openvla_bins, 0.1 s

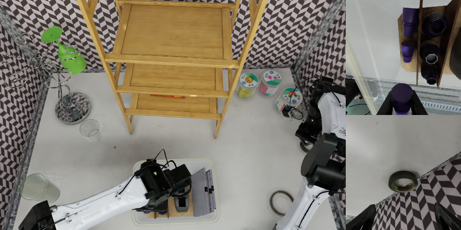R 512 74 935, 28 59 76, 67 -68 29, 84. L -79 274 783, -17 47 86, 98 9 15, 25. Camera 941, -1 -47 -88

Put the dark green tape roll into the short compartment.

129 128 129 128 128 128 229 128 129 129 128 128 128 57
